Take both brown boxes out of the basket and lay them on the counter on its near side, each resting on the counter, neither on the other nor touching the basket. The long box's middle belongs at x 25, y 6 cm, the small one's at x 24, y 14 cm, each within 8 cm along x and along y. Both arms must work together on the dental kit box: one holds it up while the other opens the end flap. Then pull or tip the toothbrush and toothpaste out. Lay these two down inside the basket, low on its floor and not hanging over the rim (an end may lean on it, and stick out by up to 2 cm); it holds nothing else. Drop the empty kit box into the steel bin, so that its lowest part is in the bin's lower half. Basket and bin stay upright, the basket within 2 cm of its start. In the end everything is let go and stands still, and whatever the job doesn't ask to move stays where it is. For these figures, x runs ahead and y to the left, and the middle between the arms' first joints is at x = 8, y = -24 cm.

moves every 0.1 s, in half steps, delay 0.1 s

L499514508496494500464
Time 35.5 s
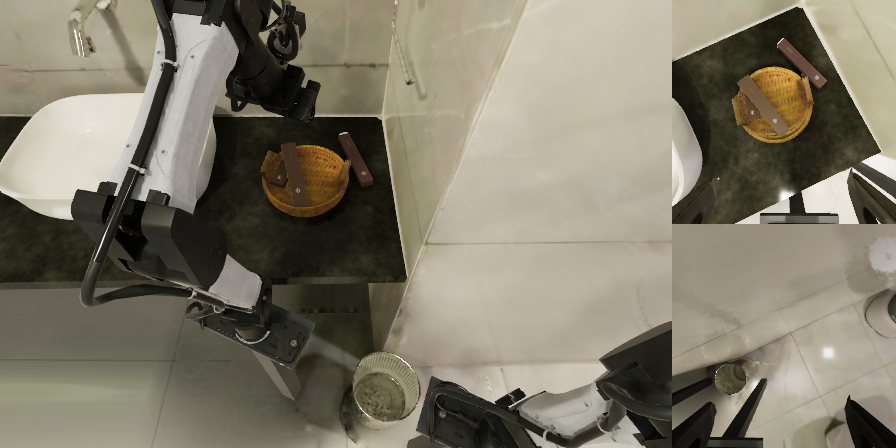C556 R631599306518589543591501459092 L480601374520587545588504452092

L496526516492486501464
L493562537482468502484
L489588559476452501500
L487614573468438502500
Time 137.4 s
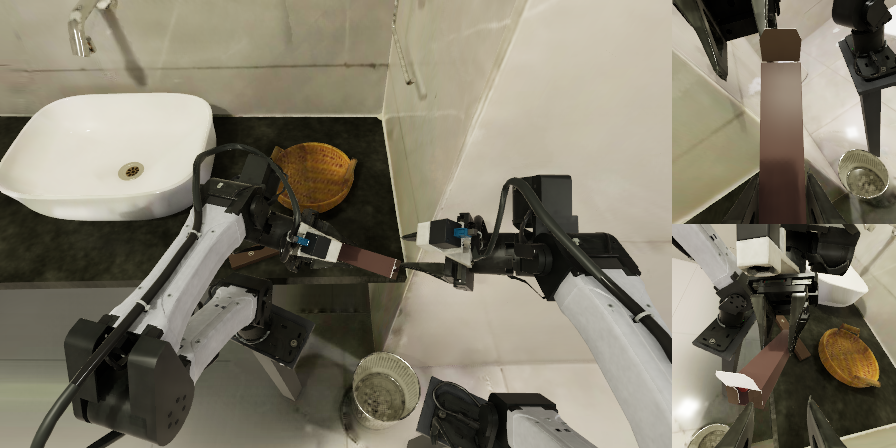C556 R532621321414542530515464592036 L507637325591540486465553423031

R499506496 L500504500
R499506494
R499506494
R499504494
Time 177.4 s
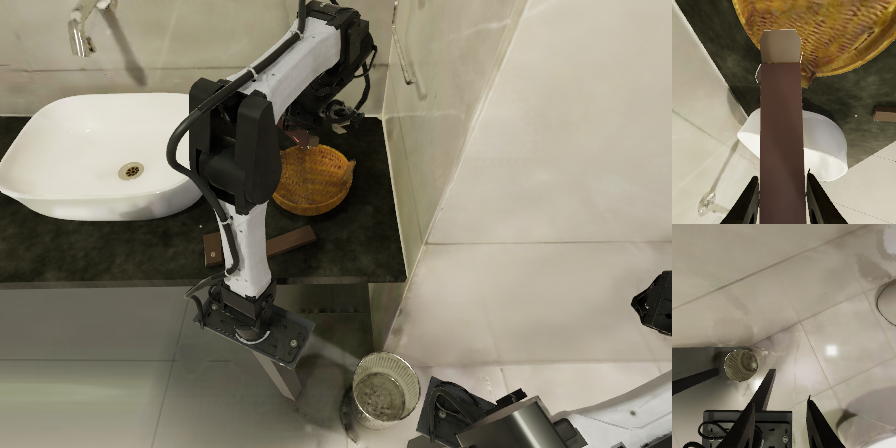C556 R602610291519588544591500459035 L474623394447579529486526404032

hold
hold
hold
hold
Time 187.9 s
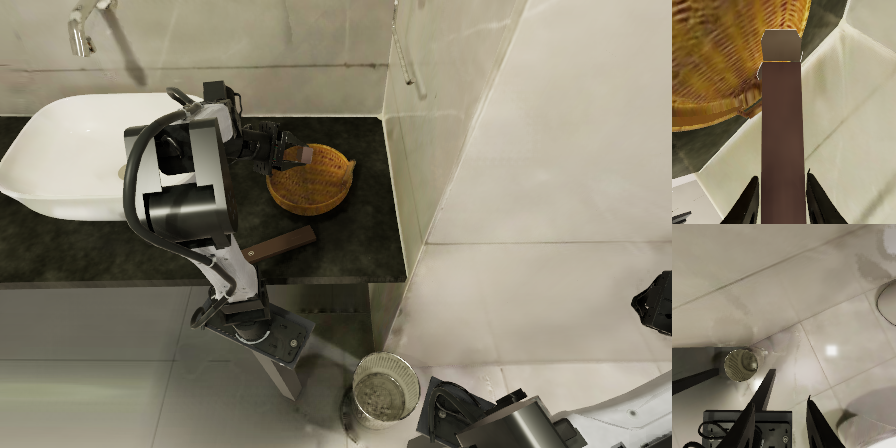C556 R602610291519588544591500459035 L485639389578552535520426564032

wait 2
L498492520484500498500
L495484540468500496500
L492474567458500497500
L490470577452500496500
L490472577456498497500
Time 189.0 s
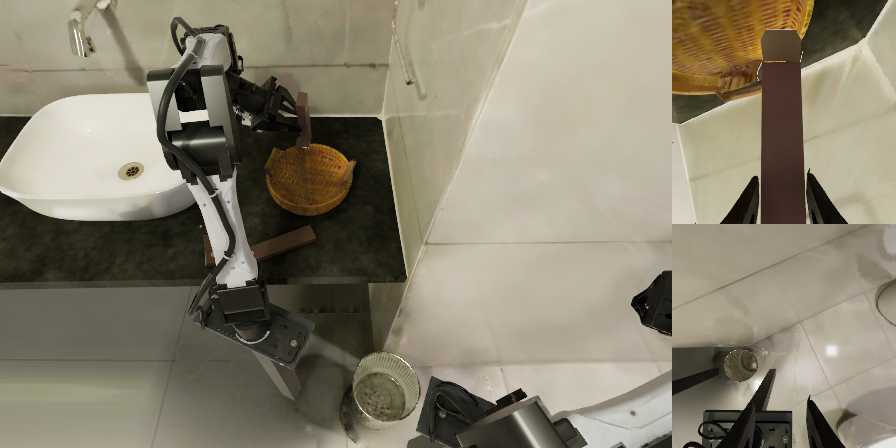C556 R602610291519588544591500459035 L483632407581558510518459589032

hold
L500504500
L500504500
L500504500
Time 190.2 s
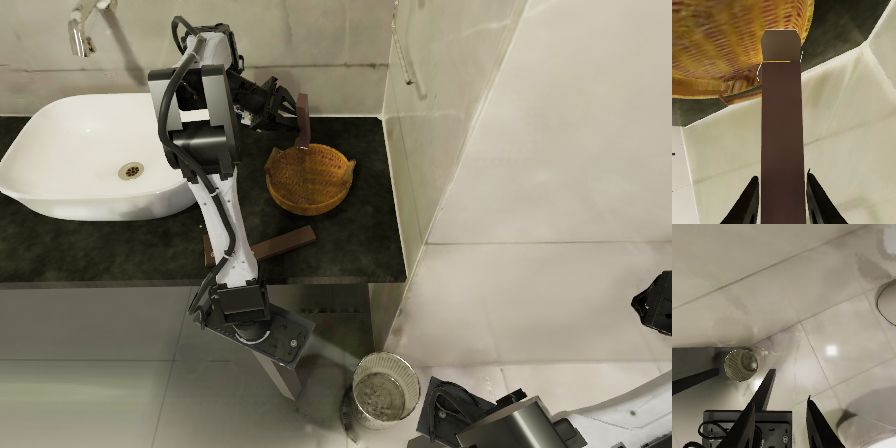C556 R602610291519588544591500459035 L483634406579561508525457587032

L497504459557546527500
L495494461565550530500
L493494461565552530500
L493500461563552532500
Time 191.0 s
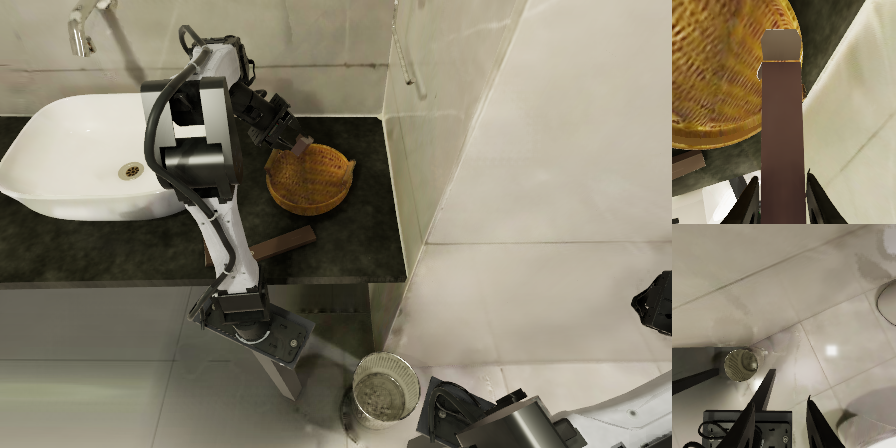C556 R602610291519588544591500459035 L483638395565575510567437539032

L501506456561552532500
L508508451558552533500
L524512438554552535500
L533516432554550537500
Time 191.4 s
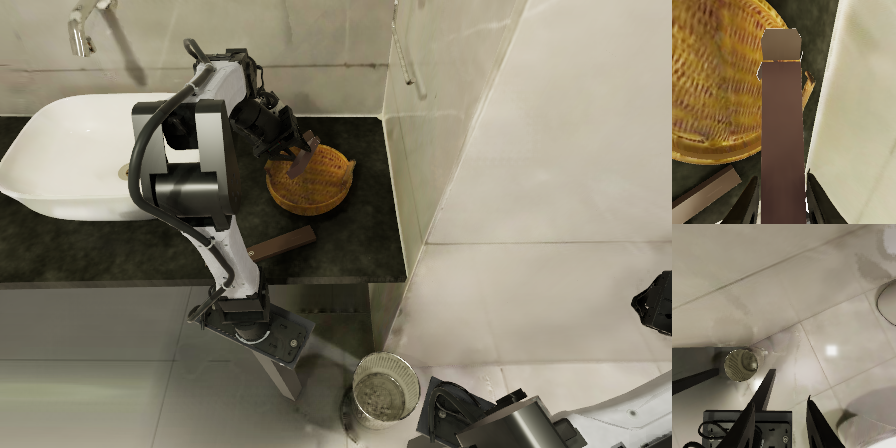C556 R602610291519588544591500459035 L486641386556581518582443498032

L546520423552546539500
L550522420547542540500
L553526418545540540500
L550530422545536540500
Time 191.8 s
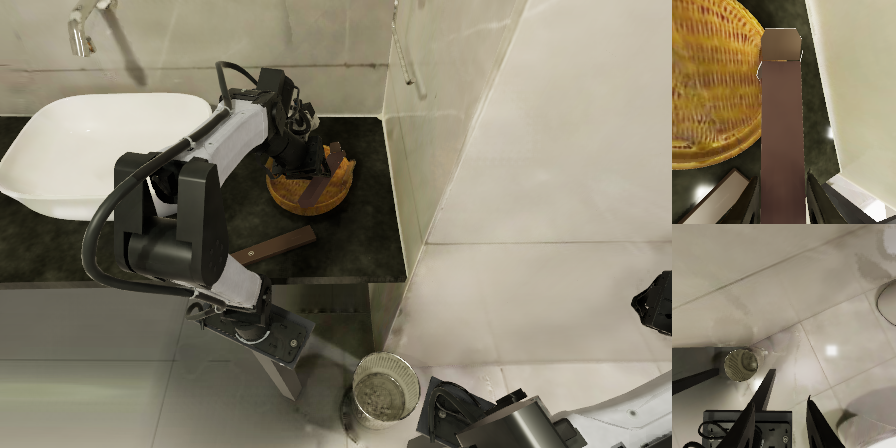C556 R602610291519588544591500459035 L497644371548584525585463462032

L545532427545532540500
L541534432546526538500
L526540451540516533500
L512546465535508528500
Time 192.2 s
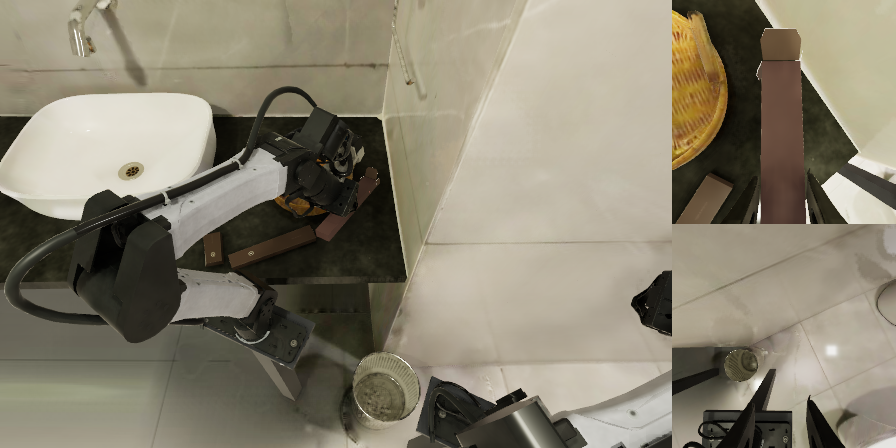C556 R602610291519588544591500459035 L508649358542585531576485437032

L495558489526498521500
L488564501520494515500
L483570506513492510500
L481578504507494507500
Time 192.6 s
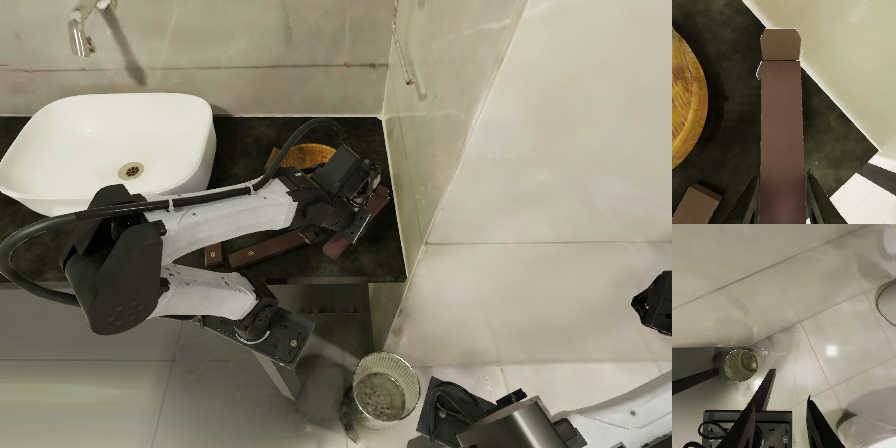C556 R602610291519588544591500459035 L511660354537584540574500433032

L481570504503494506500
L482562502503496504500
L486548502503496504500
L484540500503496504500
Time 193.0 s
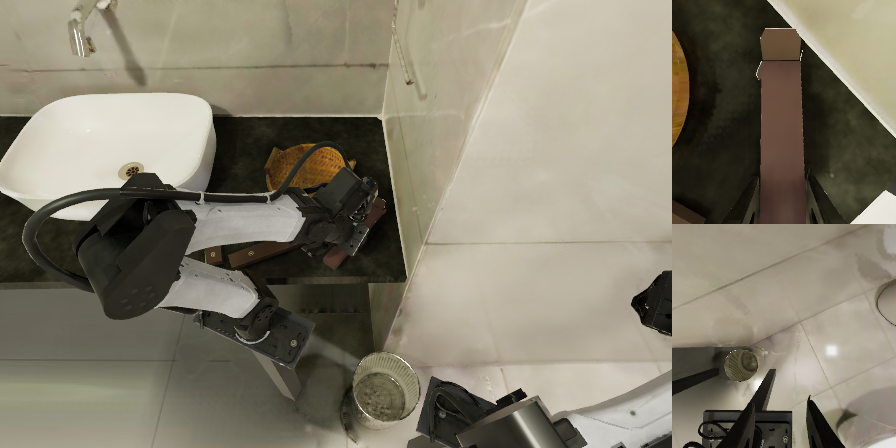C556 R602610291519588544591500459035 L511670354536584541574501433032

L486524502
L488512502
L490506503
L490506503
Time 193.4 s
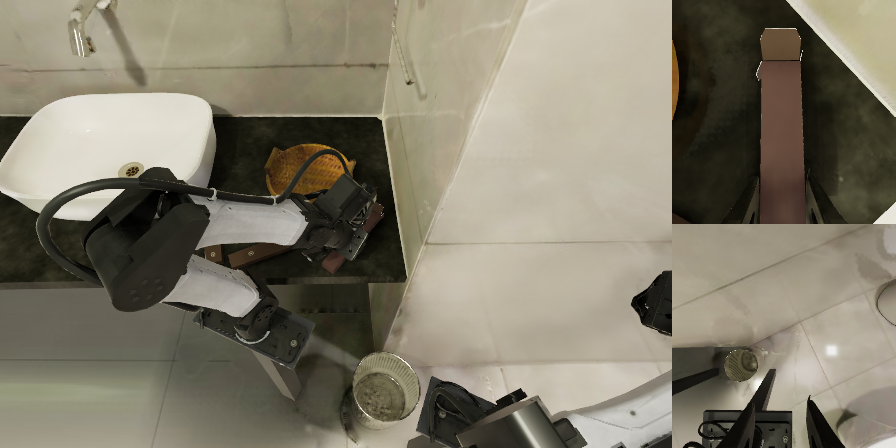C556 R602610291519588544591500459035 L510672354535585540575501434032

L490506503
L492504503
L496500503
L498498502
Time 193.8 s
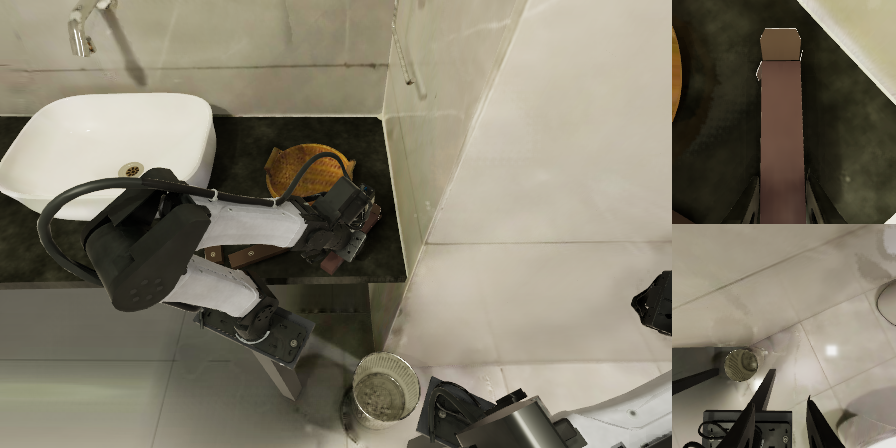C556 R602610291519588544591500459035 L509673354533584542575503434032

hold
hold
hold
hold
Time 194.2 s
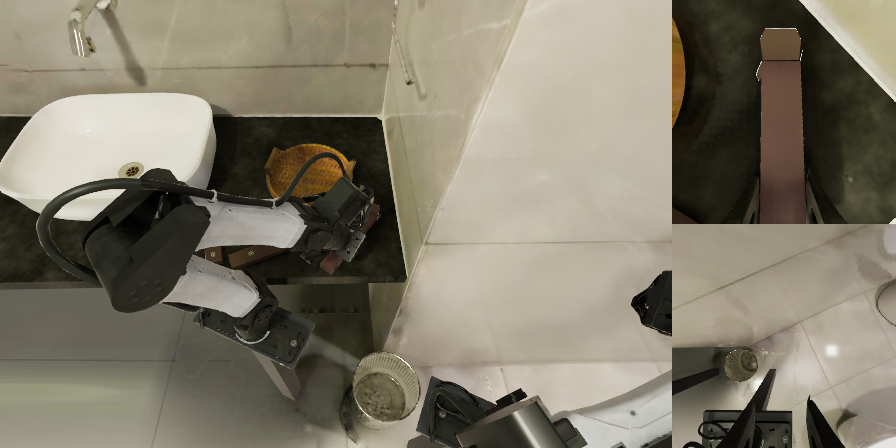C556 R602610291519588544591500459035 L509673355533584543576503435032

hold
hold
hold
L500500500500502500514
L500500500500502500513
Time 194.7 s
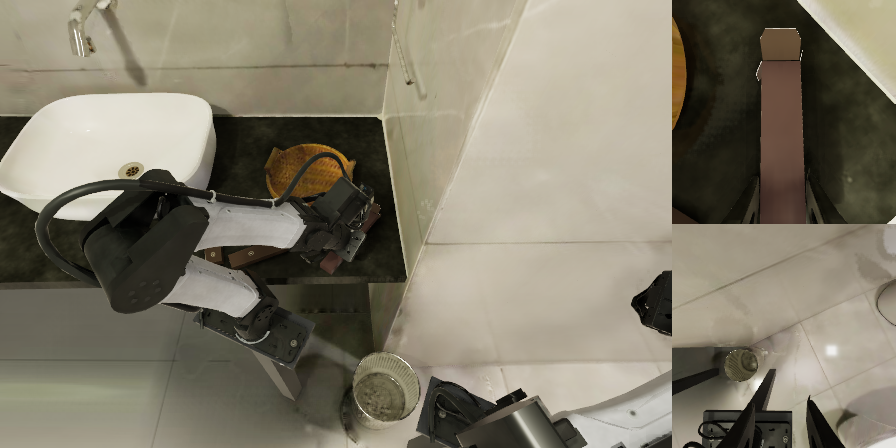C556 R602610291519588544591500459035 L509673355533584543576503435036

L500500500500500500507
hold
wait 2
L495504493493500505500
L492510487487498508500
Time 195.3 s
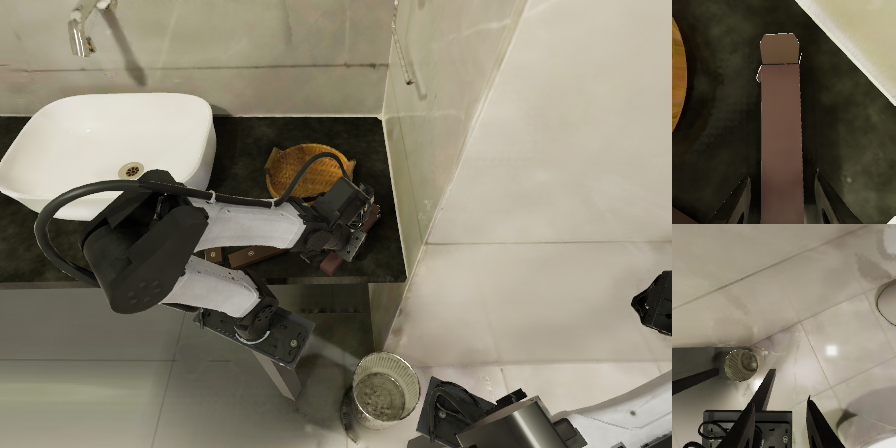C556 R602610291519588544591500459035 L509673354533584543576503435044

L488510482480496512500
L496506485478496511500
L509494495487496504500
L516488504494498497500
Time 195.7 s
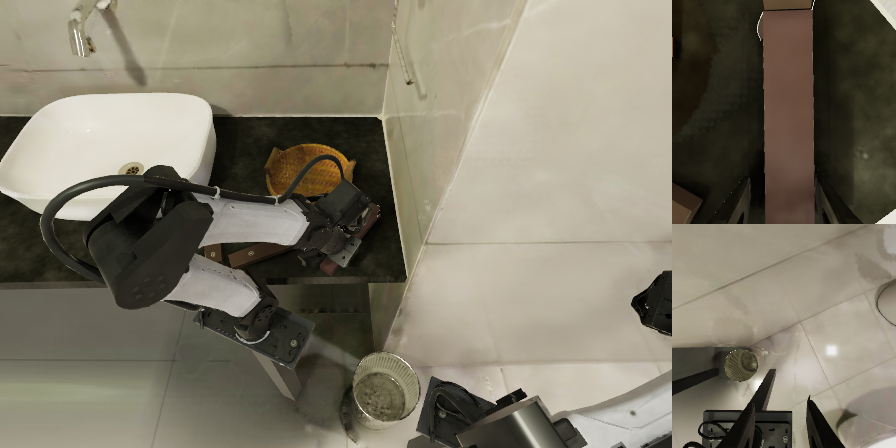C556 R602610291519588544591500459035 L504676351524591535576505435044

L515488506
L513488506
L514488504
L513488506
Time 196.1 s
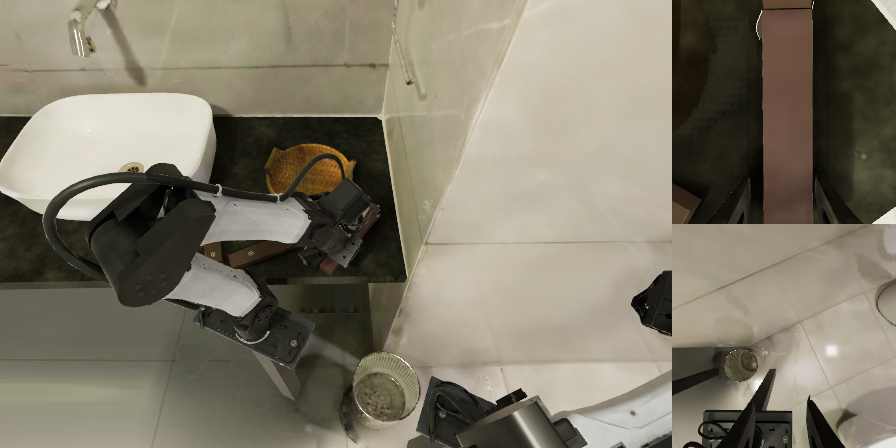C556 R602610291519588544591500459035 L505676351524591534576504435044

L511492505
L506496501
hold
hold
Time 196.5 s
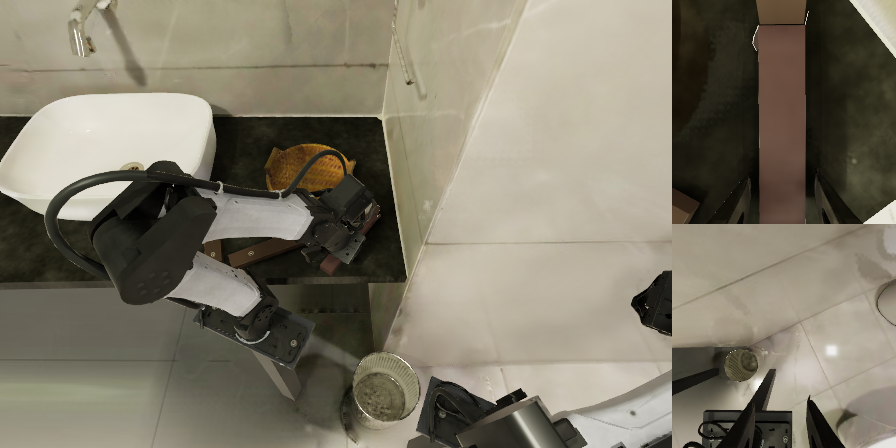C556 R602610291519588544591500459035 L506675351525591533576502436044

hold
hold
hold
R500500500500500500479 L500500500500500500472
R498500500500500500479 L500500502500500500472
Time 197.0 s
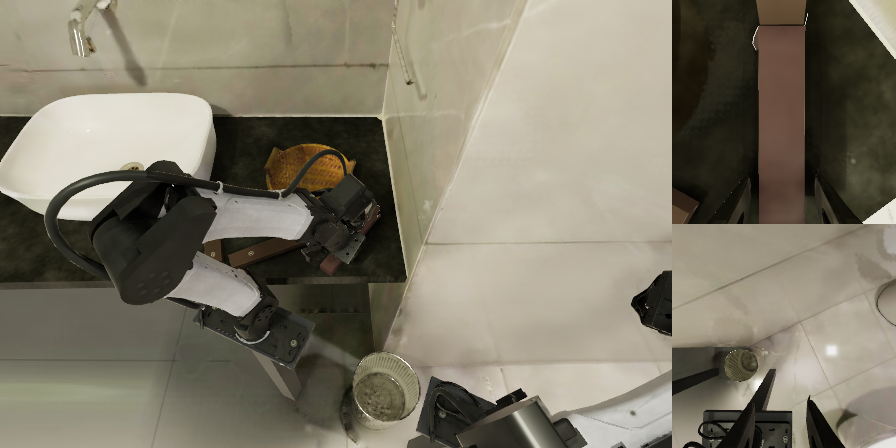C556 R602610291519588544591500459029 L506675351525591533577502436038

R500500500500500500491 L500500502500500500485
L500500500500500502485
L500500500500500500485
hold
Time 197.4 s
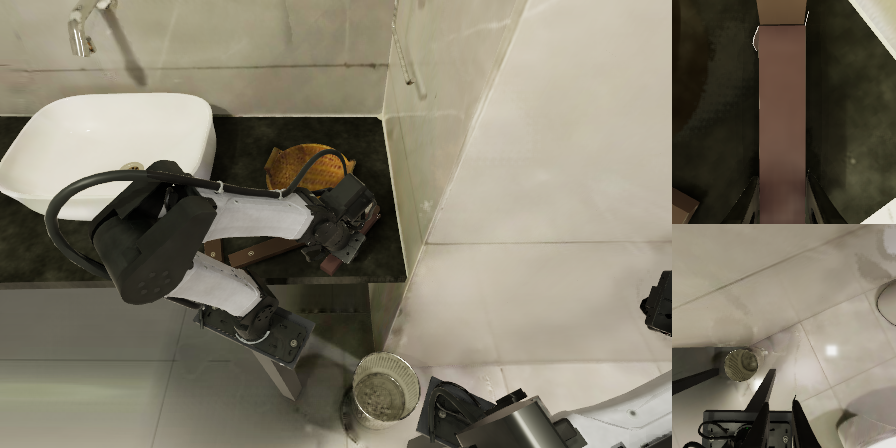C556 R602610291519588544591500459014 L506675351525591533577502436032

L500496500
L500492500
L500472500
L500456500502502500490
L494430497513524496490
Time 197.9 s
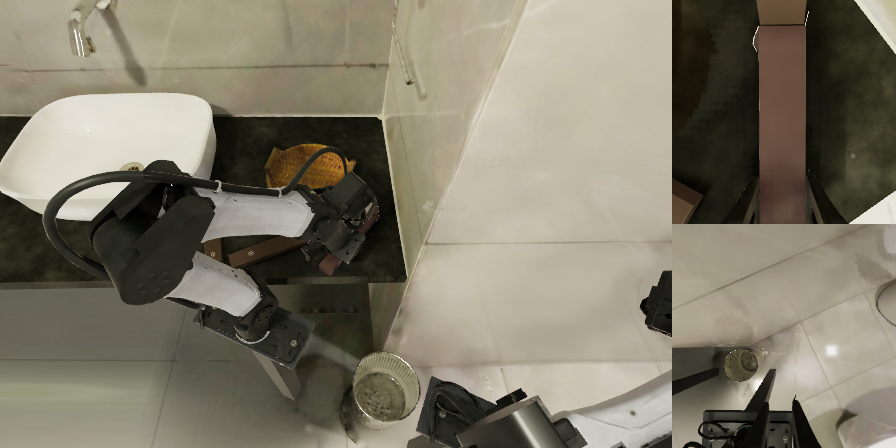C556 R602610291519588544591500459014 L506673350523592531576503436032

L489414495523544491490
L482406486533566490490
L480406481537580493490
R464506530517496510500 L484416470537590495490
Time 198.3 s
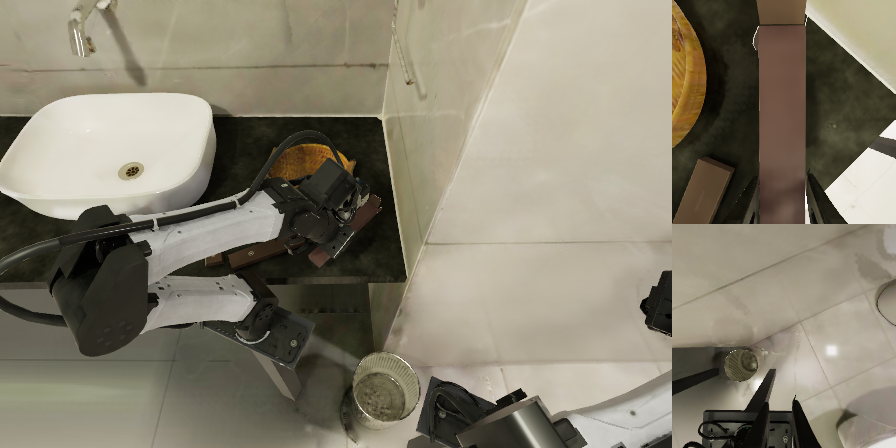C556 R602610291519588544591500459014 L500659348535587535561507421032

R428510558534492518500 L493422463539596493490
R398516576546488532500 L506430452538600489490
R381510580553490541500 L513436443538604487490
R372512571550486553500 L522442434536606482490
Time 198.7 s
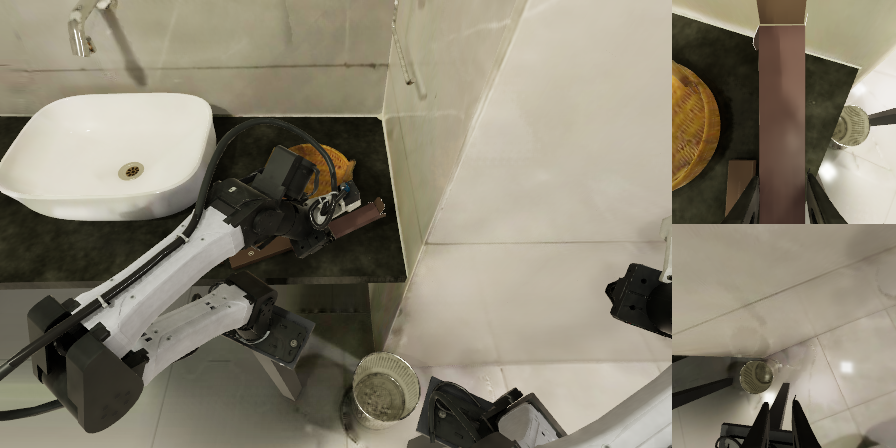C556 R590613300510578562594513468014 L496649342552581529525518405032

R364516558542484564500 L527444431537606478490
R360516539536478569500 L529442427537608474490
R356514524529474572500 L529440429538608470490
R358514505521470575500 L527446441538596470490
